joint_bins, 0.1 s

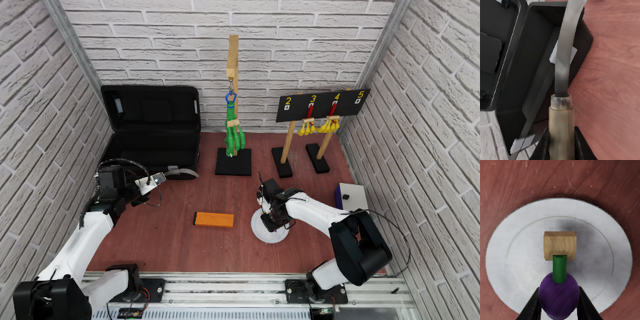R joints 31 85 47 -44 1 0, 225 -177 41, 11 6 -99, 50 -87 1, 35. L joints 4 60 40 -19 11 67, 326 296 168, 76 -14 -64, -62 -44 -65, 22. Camera -140 -39 904, 62 -1 -79, 0 -100 1

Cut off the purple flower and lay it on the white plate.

128 128 128 128 128 128 82 139 146 142 101 133 139 0
